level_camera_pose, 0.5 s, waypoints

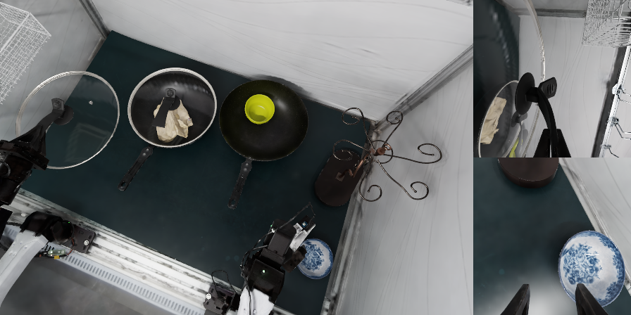R 171 822 3, 57 78 25, 64 -22 -74, 44. L -512 647 278, 19 16 97, -1 -99 17, 5. Camera 939, 0 95 30, 100 0 0
R543706251557578525564478426044 L372662319519516597499401517005

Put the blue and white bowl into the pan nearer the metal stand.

R544708247560578521558477422044 L372659320519511597498401512000
